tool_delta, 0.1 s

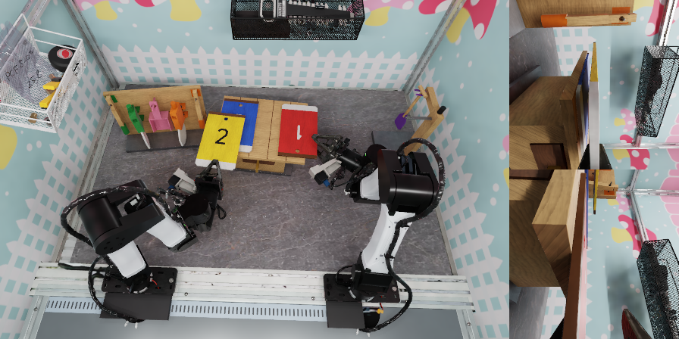R 182 777 528, -83 -3 56, -1 -100 -5, 38. L -114 772 446, 14 1 99, 1 -100 1, 4. Camera 922, 0 87 48, 100 0 0

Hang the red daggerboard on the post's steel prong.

R495487507502497505501 L500500500500500500496
